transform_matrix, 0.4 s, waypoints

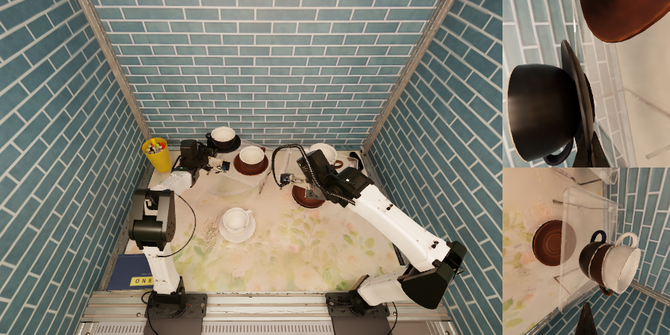R 326 -159 290, 71 -11 -70, 69 -10 72, 0. L 556 207 190, 83 -41 -37, -31 20 -93, 3. Camera -132 57 892, 65 -1 -76, -1 -100 0
right matrix: 0.150 0.691 0.707 0.326 0.989 -0.103 -0.110 -0.159 -0.003 0.715 -0.699 0.290; gripper: 0.000
left matrix: -0.459 -0.307 0.834 0.556 -0.888 0.205 -0.413 0.207 -0.044 -0.930 -0.366 0.190; gripper: 0.003

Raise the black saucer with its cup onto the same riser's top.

right matrix: 0.149 0.691 0.707 0.326 0.989 -0.101 -0.109 -0.159 -0.004 0.715 -0.699 0.290
left matrix: -0.436 -0.394 0.809 0.550 -0.899 0.226 -0.375 0.209 -0.035 -0.891 -0.453 0.144; gripper: 0.000
